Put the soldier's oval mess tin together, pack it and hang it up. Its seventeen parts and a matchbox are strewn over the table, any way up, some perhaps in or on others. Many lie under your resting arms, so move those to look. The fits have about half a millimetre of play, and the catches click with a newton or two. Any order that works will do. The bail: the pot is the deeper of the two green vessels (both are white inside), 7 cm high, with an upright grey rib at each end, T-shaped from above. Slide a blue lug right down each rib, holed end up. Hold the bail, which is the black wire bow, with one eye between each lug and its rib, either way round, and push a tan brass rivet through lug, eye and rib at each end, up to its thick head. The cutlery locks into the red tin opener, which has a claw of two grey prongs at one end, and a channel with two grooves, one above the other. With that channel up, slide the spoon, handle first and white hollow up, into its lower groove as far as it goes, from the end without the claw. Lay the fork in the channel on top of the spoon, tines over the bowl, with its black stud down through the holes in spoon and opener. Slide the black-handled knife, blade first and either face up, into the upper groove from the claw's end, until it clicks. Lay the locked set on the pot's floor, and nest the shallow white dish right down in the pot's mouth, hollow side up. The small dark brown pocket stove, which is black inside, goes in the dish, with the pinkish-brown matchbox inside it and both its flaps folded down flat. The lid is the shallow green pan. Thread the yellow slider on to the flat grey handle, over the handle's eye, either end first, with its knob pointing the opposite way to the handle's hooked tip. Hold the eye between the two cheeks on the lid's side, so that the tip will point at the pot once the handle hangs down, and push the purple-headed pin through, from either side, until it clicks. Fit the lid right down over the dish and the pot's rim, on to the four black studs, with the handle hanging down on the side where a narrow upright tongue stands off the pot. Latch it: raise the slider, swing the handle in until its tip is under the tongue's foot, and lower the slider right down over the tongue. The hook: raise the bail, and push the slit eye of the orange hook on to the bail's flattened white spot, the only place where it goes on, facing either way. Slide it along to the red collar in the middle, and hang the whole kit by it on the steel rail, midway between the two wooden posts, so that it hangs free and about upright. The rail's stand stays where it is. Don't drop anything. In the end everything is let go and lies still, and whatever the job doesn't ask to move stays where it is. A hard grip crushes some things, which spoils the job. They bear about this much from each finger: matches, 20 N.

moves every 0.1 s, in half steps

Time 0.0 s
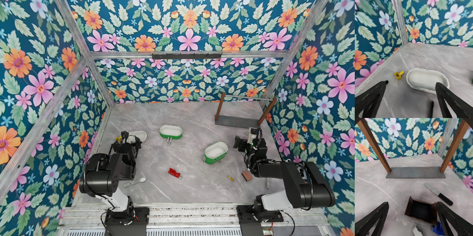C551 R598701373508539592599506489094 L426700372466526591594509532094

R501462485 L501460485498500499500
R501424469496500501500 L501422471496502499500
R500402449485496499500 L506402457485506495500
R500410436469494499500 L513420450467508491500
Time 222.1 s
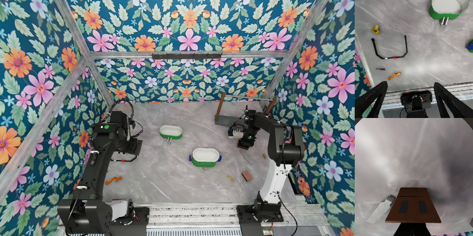C551 R602722371500600499537501593000 L444675340504597525599500484088

R501494504
R501494504
R501494504
R501494504
R499494504
R499496504
R501494504
R501496504
R501496504
R501496504
R501496504
R501496504
R499496504
R499498502
R500498502
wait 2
R500500500500500500540
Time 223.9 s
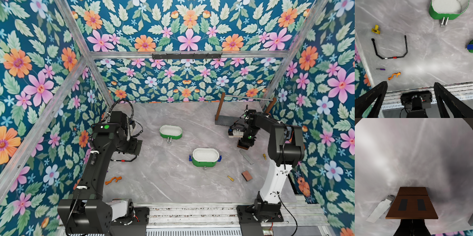C551 R602722372500600499537501593007 L444675340504597525599500484088

R500500500500500500540
R500500500500500500540
R500500500500500500523
R500500500500500500523
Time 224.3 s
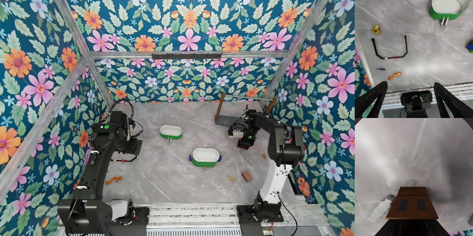C551 R602722372500600499537501593031 L444675340504597525599500484088

R500500500500500500523
R500500500500500500523
R500500500500500500523
R500500500500500500523
R500500500500500500523
R502482500500500500523
R504462499500500500523
R504444501500500500523
R502436500500500500523
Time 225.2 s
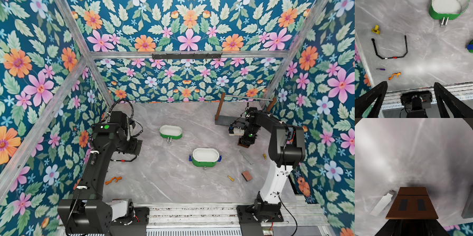C551 R602718373500600500537500593031 L444675340504597525599500484088

R501456494498500500523
R501482485496500499523
R500500484494500499523
R501506487494500499523
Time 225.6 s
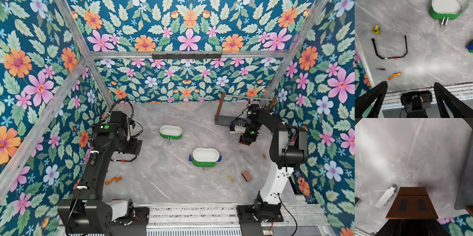C551 R602712373500600502537498593031 L444675340504597525599500484088

R502506489496500499523
R502504491496500499523
R502504491496500499523
R501504494496500499523
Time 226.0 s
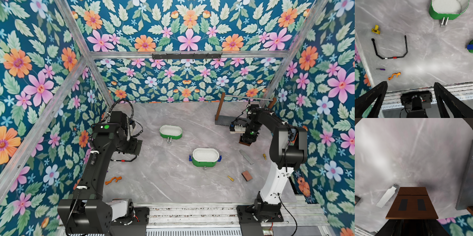C551 R602712372500600501537500593031 L444675340504597525599500484088

R501504496498500499523
R501504498498500500523
R502504500500500500523
R501504498500500500523
R502504500500500500523
R502504500500500500523
R502504500500500500523
R502504500500500500523
R502504500500500500523
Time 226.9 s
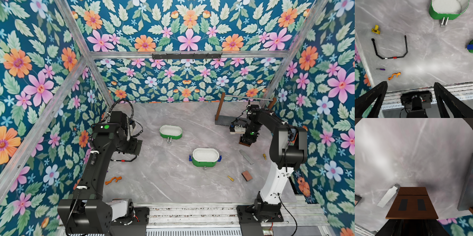C551 R602712372500600499537500593031 L444675340504597525599500484088

R500502502500500500523
R500500502500500500523
R500500502500500500523
R494472501500498500523
R489442498500498500523
R464432488500494500523
R439430477502490500523
